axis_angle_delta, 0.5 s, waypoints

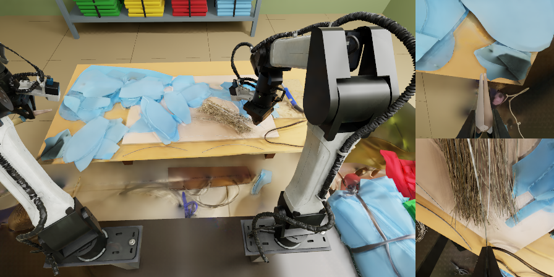R 332 -213 63, 0 -1 -100, 70 -72 0, 1. L 347 460 115, -1 -1 -100, -98 -19 1, 19. Camera -108 -19 586, 59 -5 -81, -6 -100 2

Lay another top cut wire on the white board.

right position: -2.0 7.7 1.1; rotation: -0.01 0.01 1.00 26.3; gripper: 0.0
left position: 0.0 0.0 0.0; rotation: -0.49 0.87 -0.07 0.1; gripper: 0.0
